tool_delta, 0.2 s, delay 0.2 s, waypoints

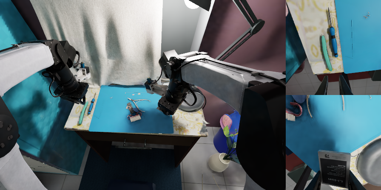R 87 500 304, -7 100 7, 61 -1 79, 44. L -262 476 328, 0 100 2, 98 1 -21, 21. Camera 570, -2 80 60, 100 3 0

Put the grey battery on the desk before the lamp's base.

R398530481507503440490 L551591490501501601499
